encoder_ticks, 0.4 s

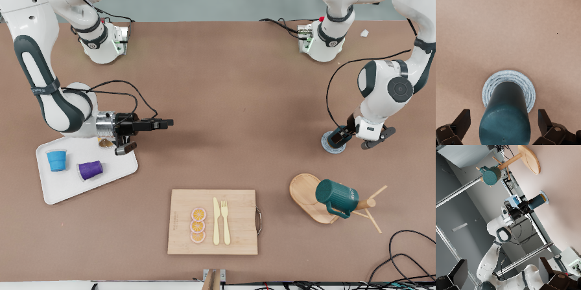R joints 8 21 6 -125 101 100 -27, 503 -130 271, -2 100 0, -50 -1 -87, 90. L joints 1 8 -2 -142 2 149 -35, 473 515 80, -1 0 -100, 52 -86 0, 89. Camera 861 28 1042, -34 -1 -94, 0 100 -1
2143,2281,2121,627,3194,3184,1745,90,2055,2135,2022,435,2074,3743,1654,89

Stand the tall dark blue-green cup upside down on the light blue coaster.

2143,2281,2121,627,3194,3184,1746,90,2055,2122,2021,431,2074,3737,1653,89
